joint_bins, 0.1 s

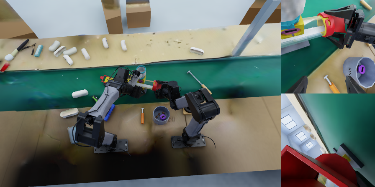R joints 16 94 25 43 -14 112, 365 -77 57, 76 47 -45, -59 22 -77, 71. L joints -20 78 57 -38 29 5, 281 43 148, 25 -60 -76, -60 -71 36, 60. Camera -193 49 982, 48 -1 -88, -6 -100 -2

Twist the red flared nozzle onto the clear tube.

126 127 135 113 123 130 83 128 128 128 128 128 128 168
